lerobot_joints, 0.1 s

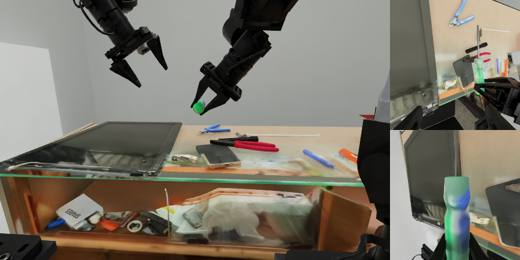R joints 18 93 62 -30 -31 33, 336 -28 126, 23 62 -75, -3 -76 -65, 25. L joints -9 96 87 -60 27 -15, 362 92 202, 24 -50 -84, -6 -87 50, 78. Camera -140 -53 205, 96 7 -27, 7 -100 -1
{"right_j1.pos": 18.1, "right_j2.pos": 93.4, "right_j3.pos": 62.0, "right_j4.pos": -29.5, "right_j5.pos": -31.2, "right_j6.pos": 33.1, "right_grip.pos": 26, "left_j1.pos": -9.5, "left_j2.pos": 96.1, "left_j3.pos": 86.8, "left_j4.pos": -59.9, "left_j5.pos": 26.8, "left_j6.pos": -15.3, "left_grip.pos": 83}

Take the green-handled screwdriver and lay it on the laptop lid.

{"right_j1.pos": 19.5, "right_j2.pos": 93.7, "right_j3.pos": 62.0, "right_j4.pos": -22.1, "right_j5.pos": -30.2, "right_j6.pos": 42.0, "right_grip.pos": 0, "left_j1.pos": -13.1, "left_j2.pos": 104.6, "left_j3.pos": 86.0, "left_j4.pos": -45.3, "left_j5.pos": 37.6, "left_j6.pos": -23.7, "left_grip.pos": 77}
